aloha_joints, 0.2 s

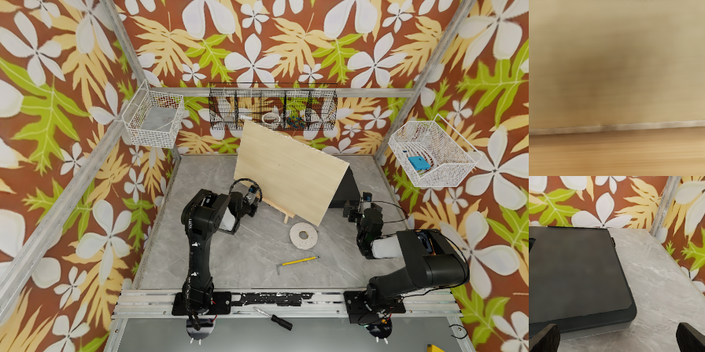R joints 3 85 12 57 16 -2, 357 -328 101, 93 -23 -27, -20 -97 14, 93. L joints -17 121 40 56 15 13, 437 122 19, 76 -51 -41, -59 -81 -8, 12. Camera -135 91 880, 64 -1 -77, -1 -100 1
[-0.301, 2.106, 0.706, 0.977, 0.268, 0.224, 0.13, 0.056, 1.491, 0.216, 0.996, 0.276, -0.036, 1.00]

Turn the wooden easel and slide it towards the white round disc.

[-0.237, 2.068, 0.709, 0.862, 0.550, 0.344, 0.00, 0.056, 1.491, 0.216, 0.996, 0.276, -0.036, 1.00]
